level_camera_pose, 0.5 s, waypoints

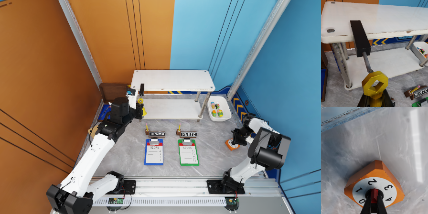R 507 818 397, 0 100 1, -32 1 -95, 9. L -103 536 475, 35 37 86, 94 -13 -33, 19. Camera 863, 1 76 65, 100 -1 0
R627705349500600501468501405009 L474634369535537586594487467019

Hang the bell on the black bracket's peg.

R627705349500600501476501403000 L474633370536535586593486467000
